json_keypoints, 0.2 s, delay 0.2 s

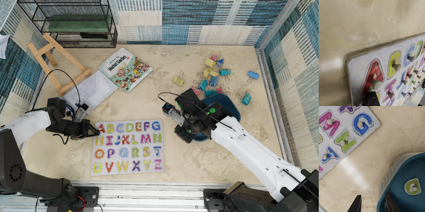R 242 -118 112, 13 22 -97, 80 -60 -3, 28. L 248 243 18, 3 -65 -76, 6 -76 65, 0. Camera 47 -41 791, 40 2 -92, 2 -100 -1
{"right": {"points": [225.8, -144.3, 228.5, 222.5, -103.9, 113.1, 260.7, -132.6, 111.8]}, "left": {"points": [244.6, 320.8, 109.5, 248.7, 235.6, 24.5, 247.5, 250.8, 11.6]}}

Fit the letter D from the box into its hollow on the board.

{"right": {"points": [242.0, -198.1, 236.8, 260.3, -161.5, 121.4, 284.2, -203.4, 122.0]}, "left": {"points": [241.4, 322.7, 102.2, 243.3, 243.5, 11.5, 241.7, 259.5, -0.3]}}
